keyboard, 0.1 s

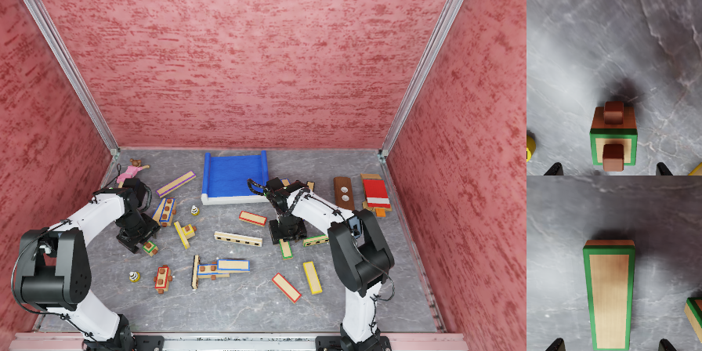R 77 842 423, 1 100 -2, 98 -1 20, 58. L -366 837 410, 0 100 -1, 56 1 83, 58. Camera 893, 0 77 64, 100 0 0

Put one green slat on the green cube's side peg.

R> f4 x1 L> f4 x1
